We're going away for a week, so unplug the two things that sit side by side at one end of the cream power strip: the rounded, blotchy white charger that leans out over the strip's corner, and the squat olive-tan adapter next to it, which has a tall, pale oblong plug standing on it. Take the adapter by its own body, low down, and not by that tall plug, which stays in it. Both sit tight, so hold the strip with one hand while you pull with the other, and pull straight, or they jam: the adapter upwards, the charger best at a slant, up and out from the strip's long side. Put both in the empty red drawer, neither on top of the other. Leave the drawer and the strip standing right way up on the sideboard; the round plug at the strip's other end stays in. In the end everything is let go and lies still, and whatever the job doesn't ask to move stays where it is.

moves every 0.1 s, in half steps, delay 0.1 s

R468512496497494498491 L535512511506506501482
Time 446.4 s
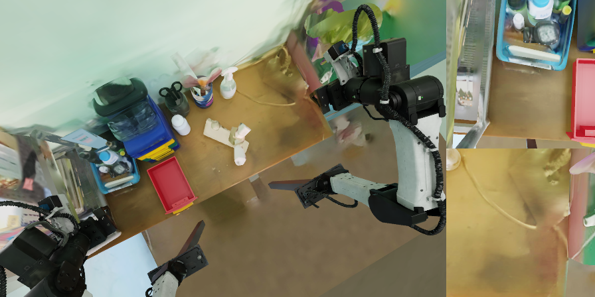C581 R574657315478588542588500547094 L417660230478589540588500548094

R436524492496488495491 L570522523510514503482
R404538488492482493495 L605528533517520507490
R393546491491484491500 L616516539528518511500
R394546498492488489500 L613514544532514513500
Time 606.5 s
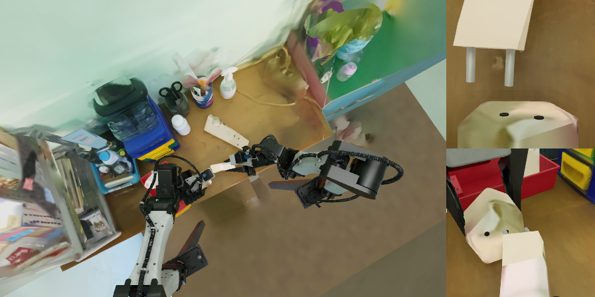C581 R505716265407532483484507599029 L483724253549583527550498414055

R516516488490498492490 L507500513506504494490
R512512491491498495490 L507500513506504494490
R507508495493500496490 L507502513506504494490
R505506496 L507500513506504494490
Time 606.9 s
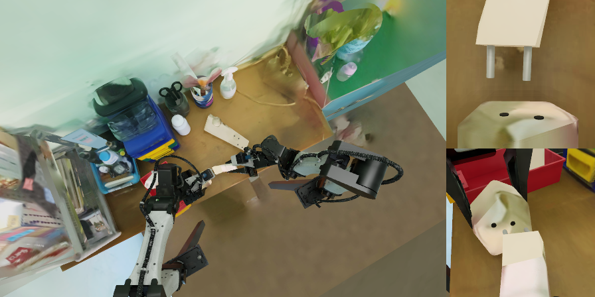C581 R506717264408533481483510598029 L483724253549583527550498414055

R505506498 L507500513506504494490
R504506497 L507500513506504494490
R504506497 L507500513506504494490
R503504499 L507502513506504494490
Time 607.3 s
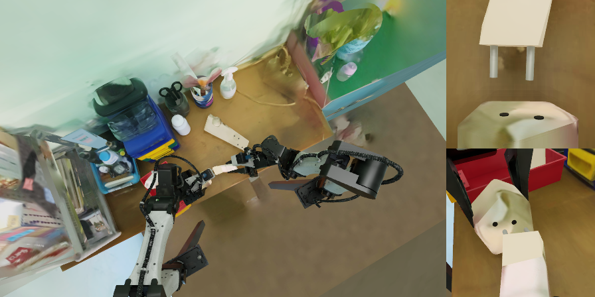C581 R507718264408533481483511598029 L483724253549583527550499413055

R504504497 L505502512505504496490
R503504499 L502504508
R504506497 L502506505
R504504497 L502506505
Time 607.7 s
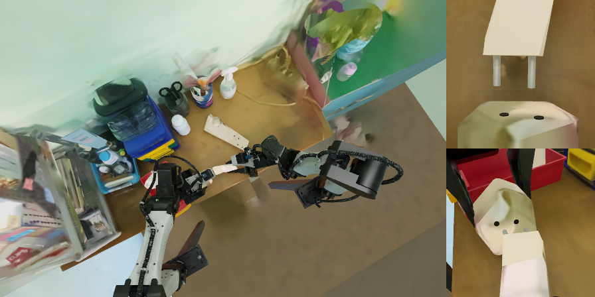C581 R507718264408533481483511598029 L484724254550582528549500413055

R503504499 L502506505
R503504499 L500506504
R503504499 L500506504
R503504499 L500504504
R504504497 L500502504
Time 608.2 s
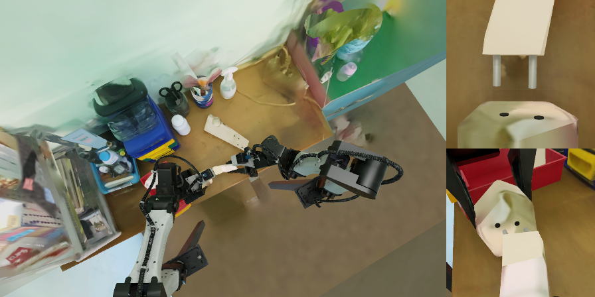C581 R507718264408533481483511598029 L484724254551582528549500413055

R503504499 L501502503
R503504499
R503504499
R503504499
R503504499
R504504497
R503504499
R503504499
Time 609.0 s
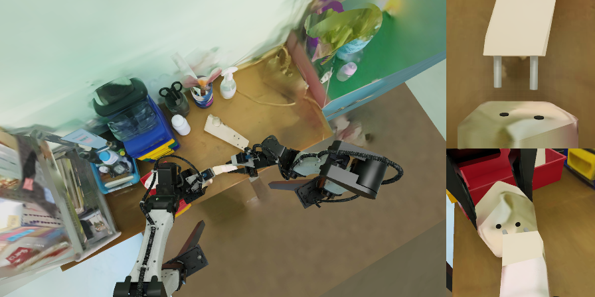C581 R507718264408533481483511598029 L484724255551581528548499413055

R503504499
R503504499
R499506497 L499502502
R498510495498498499490 L499504502
R497514494499498502490 L499504502
R493514492 L499506502
R490506492501496507490 L500506500
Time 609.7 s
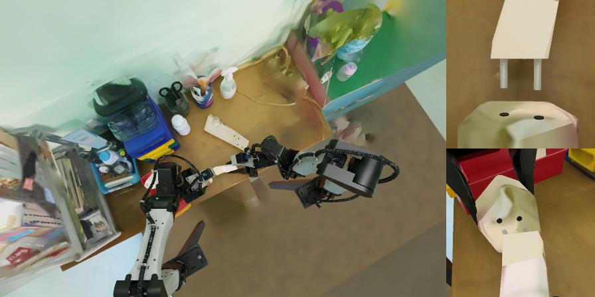C581 R507720264408535480484513598029 L484725255551581528548499413055

R488498493501498510490 L501506498
R488492493501496510490 L499504497
R490488494502498508490 L500504496
R492486493502496508490 L500506496
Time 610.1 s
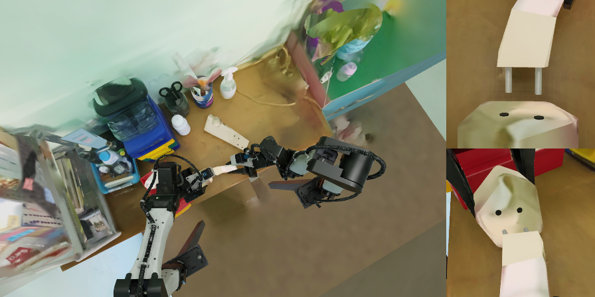C581 R507722264408534480484515598029 L484725255551581528548500413055

R492488493502498508490 L500506496
R492488493503498506490 L500506496
R492490493503498506490 L499504493
R495492493504498505490 L499504493
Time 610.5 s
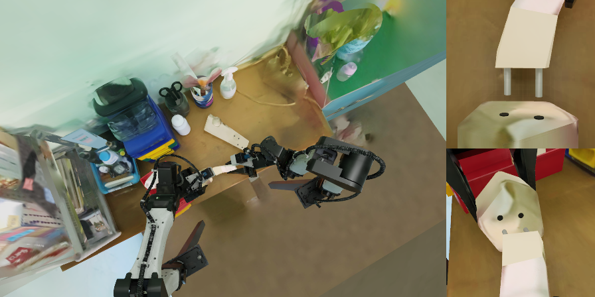C581 R506722264408533480484514598029 L484725256551581528548500413055

R494492494504498505490 L499504493
R495494493 L499504493
R495494493 L499504493
R495494493 L499504493
R495494493503498504490 L500504496
R495492493 L500502496
R496494495 L500502496
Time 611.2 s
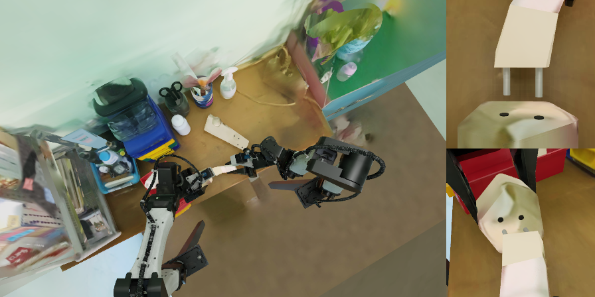C581 R506721264408533479483514598029 L484725255551581528548500413055

R495494497 L500502496
R495494497 L500502496
R495494497 L500502496
R495494497 L500502496
R495494497 L500502496
R497494498 L500502496
R497496501 L499502497
R496496503 L499502497
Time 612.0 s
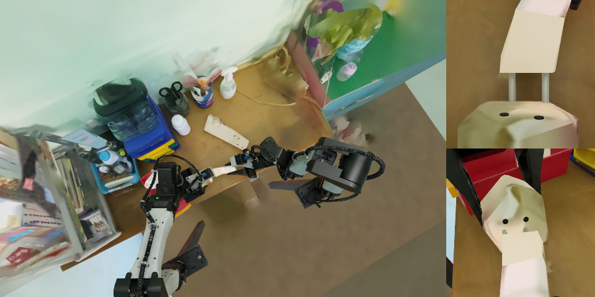C581 R506721263408532479482514597029 L484725255551581528548500413055

R498498503 L499502497
L499502497
hold
R493496505503502504490 L499502497
R486492508504502505490 L499502497
R486492508
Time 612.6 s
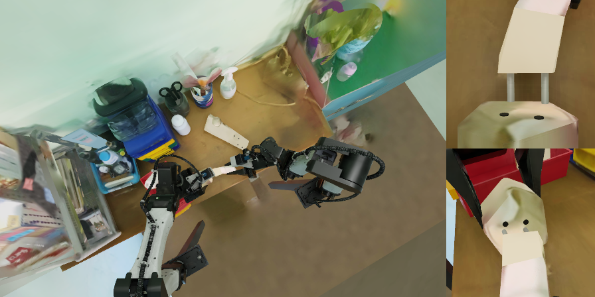C581 R506721263407531479482513597029 L484725255551581528548500413055

R489492508 L499502497
R488492509
R488492509
R488492509
R488492509
R488492509
R489494508
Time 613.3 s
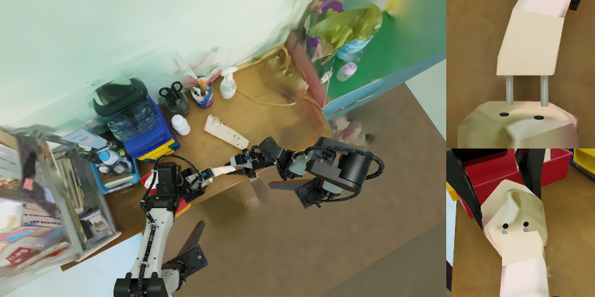C581 R505720263407531479482512598029 L484725255551581528548500413055

R494498506
R498502503
hold
hold
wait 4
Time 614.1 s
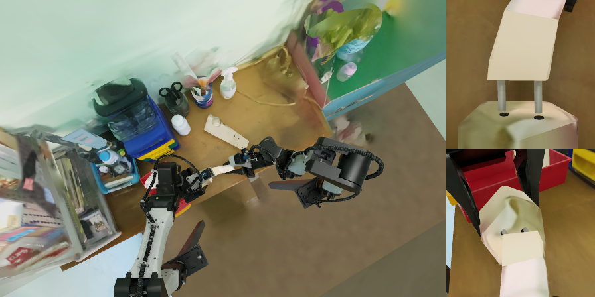C581 R504720263407530479482512598029 L484725255551581528548500413055

hold
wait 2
R499502497
R500504496
R500502496
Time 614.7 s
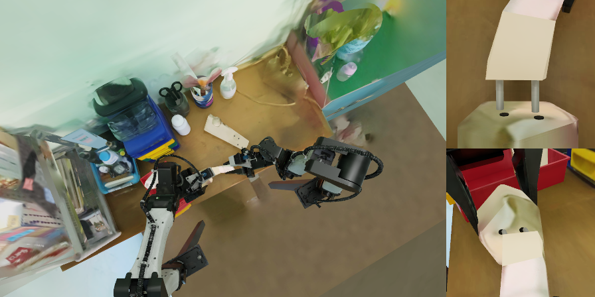C581 R504720263407530479482512598029 L484725255551581528548500413055

hold
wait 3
R499500497
R496502495
R494504494
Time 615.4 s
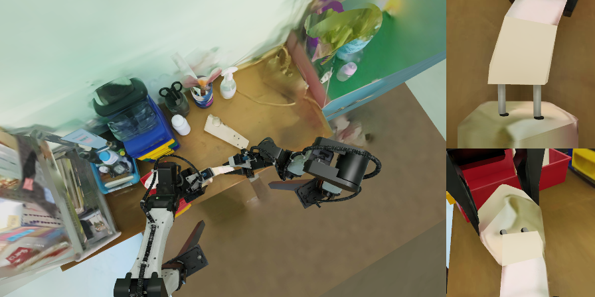C581 R504720263407530479482511598029 L484725255551581528548500413055

R493504496
R494502499
R495498502
R495498502
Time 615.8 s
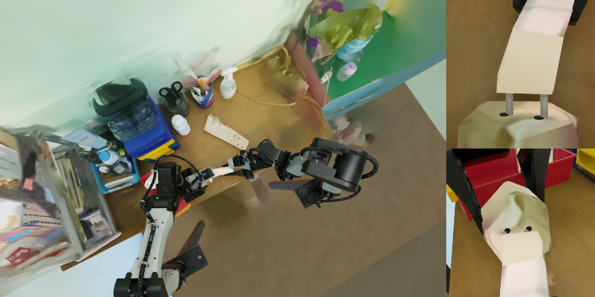C581 R503721262407531479481511598029 L484725255551581528548500413055

R496498503
R496498503
R496498503
R496498503
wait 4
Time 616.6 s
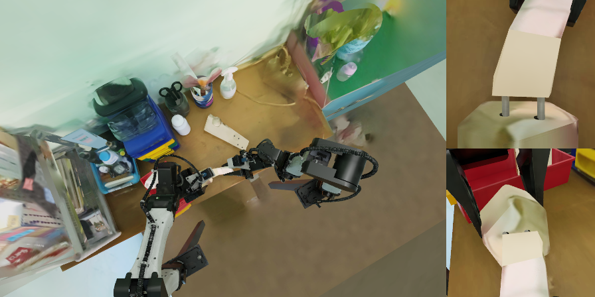C581 R503721262407530479482511598029 L484725255551581528548500413055

hold
hold
R498502499
R497504498
R493504496
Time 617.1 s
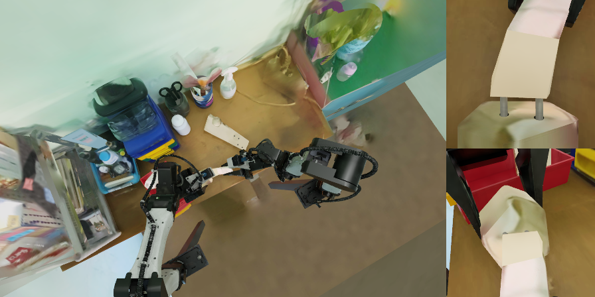C581 R503721262407530479482511598029 L484725255551581528548500413055

R492504493
R495500497
hold
hold
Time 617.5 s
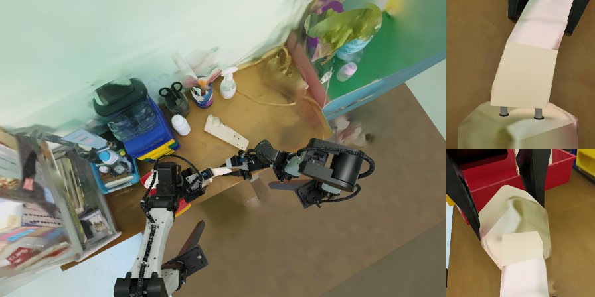C581 R502721262407530479482511598029 L484725255551581528548500413055

hold
R497502496503498499490
R496502495
R493502496
R491504495
R491504495
R494504494
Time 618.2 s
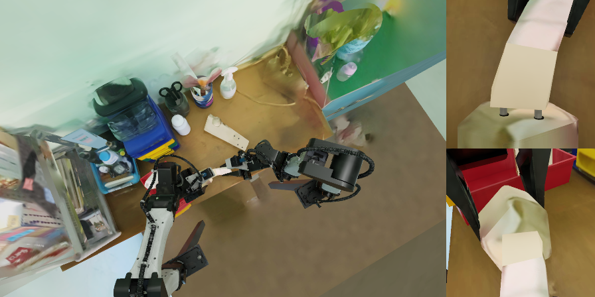C581 R501721262407530479482511598029 L484725255551581529549500413055

R494504494
R496502495
R496502495
R496502495
R496502495
R496504495
R496502495
R496502495
R496502495
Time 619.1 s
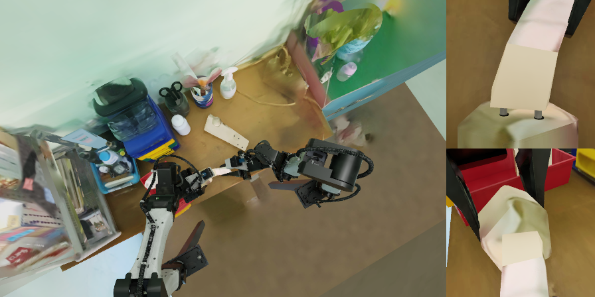C581 R501721262407530480482511598029 L484725255551581529549500413055

R496502495
R497502496
R497504496
R500504496
R500504496
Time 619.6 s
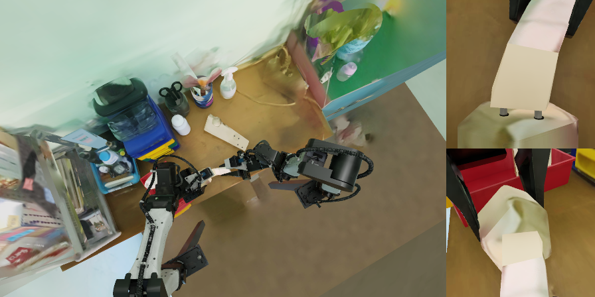C581 R500721262407530480483511598029 L483725255551581529549500413055

R499504493 L505502498
R499504490500496500490 L508502498499502497490
R498504487 L511504497
R497504485500494500490 L515504494498504495490
R498504483500492500490 L516506495498504495490
R497504480498492499490 L519506495499506493490
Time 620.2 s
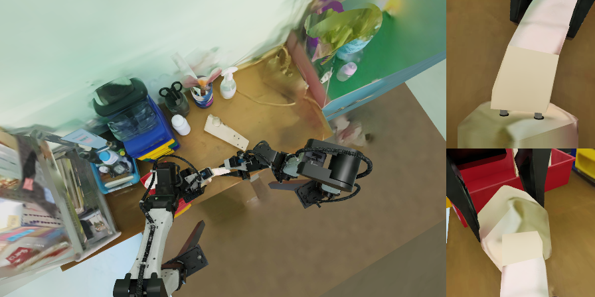C581 R500721261407530480483510598029 L483726255550581529550500413055

R498504478498490499490 L522508494498506492490
R503504479498490499490 L524508493498508492490
R503504479498490499490 L524508493498508492490
R503502479498490499490 L524508493498508492490
R503502479498490499490 L524508493498508492490
R503502479498490499490 L524508493498508492490
R504502480498490499490 L524508493498508492490
R504504480498490499490 L524508493498508492490
R503502479498490499490 L524508493498508492490
R503502479498490499490 L524508493498508492490
R504502480498490499490 L524508493498508492490
R504502480498490499490 L524508493498508492490
R504502480498490499490 L524508493498508492490
R503502479498490499490 L524508493498508492490
R503502479498490499490 L524508493498508492490
R502504476498488499490 L526508494498508492490
R501504473498488499490 L527508492499508490490
R501504473498488499490 L527508492499508490490
R501504473497488501490 L527508492499508490490
R502504480498490499490 L523508492498506492490
R502502488498494499490 L517508494498506495490
